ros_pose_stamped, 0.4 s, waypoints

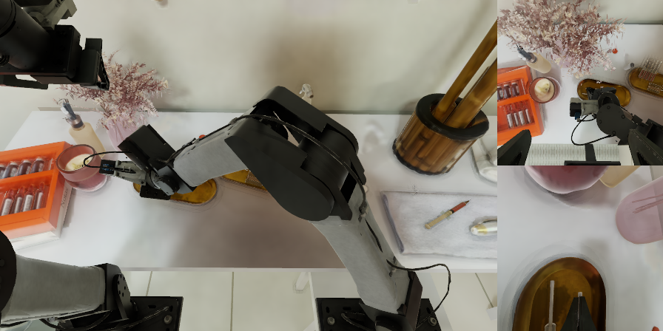R 311 241 27, 50 49 -71, 85 -12 52, 2. L 271 273 320, 47 1 -88, 0 -100 -1, 92. Camera -89 7 573, 62 0 -78, 1 -100 1
right_pose: {position: {x: 0.3108, y: 0.2412, z: 0.0267}, orientation: {x: 0.644, y: 0.664, z: 0.380, w: 0.009}}
right_gripper: {position: 0.0024}
left_pose: {position: {x: 0.2710, y: 0.2730, z: 0.3203}, orientation: {x: -0.970, y: 0.000, z: -0.242, w: 0.003}}
left_gripper: {position: 0.0922}

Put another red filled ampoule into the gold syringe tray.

right_pose: {position: {x: 0.3041, y: 0.2477, z: 0.0239}, orientation: {x: 0.636, y: 0.670, z: 0.383, w: -0.009}}
right_gripper: {position: 0.0000}
left_pose: {position: {x: 0.2711, y: 0.2730, z: 0.3204}, orientation: {x: -0.970, y: 0.000, z: -0.243, w: 0.003}}
